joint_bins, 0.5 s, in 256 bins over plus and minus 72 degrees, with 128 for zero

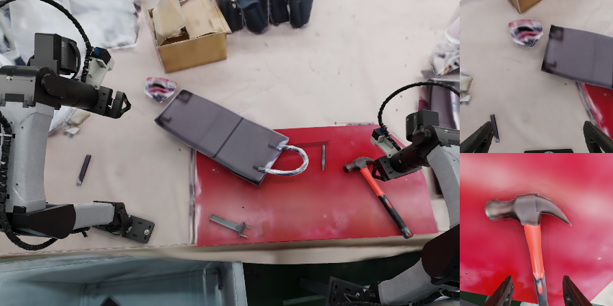R joints 5 110 93 -72 -1 -30, 367 -350 107, 2 3 -100, 57 -82 -1, 52. L joints 12 77 98 -84 7 12, 276 424 295, 45 -2 -89, -3 -100 1, 93. Camera 1 5 884, 35 13 -93, 29 -96 -2

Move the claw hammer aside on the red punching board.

129 132 130 128 129 126 134 128 128 128 128 128 128 255
